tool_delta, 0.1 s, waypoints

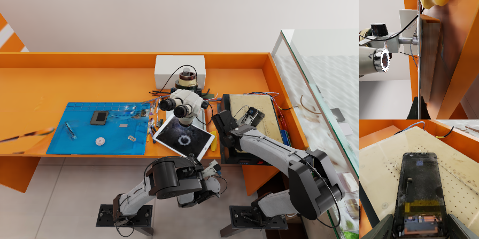R 271 709 446, 56 56 61, 73 1 -68, 71. L 47 808 361, -15 5 99, -1 100 -5, 2. Camera 841, -1 82 57, 100 1 0

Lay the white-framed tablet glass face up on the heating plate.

R494501502499497497489 L498500500500500500498
